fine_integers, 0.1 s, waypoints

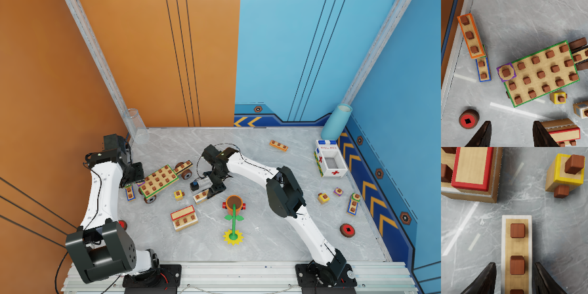R 311 125 36, -20 44 -88, 86 51 5, 41. L 292 389 183, 33 7 -94, 28 -96 3, 45. Camera -135 58 871, 65 1 -76, 0 -100 -1
31079,12491,3614,-13273,-23540,-4073,4141,29169,38880,18268,-30428,-4465,-5385,4527

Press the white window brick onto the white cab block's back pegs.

31137,10553,5627,-13409,-23471,-3796,4077,29168,37880,17768,-30641,-3654,-5111,5536
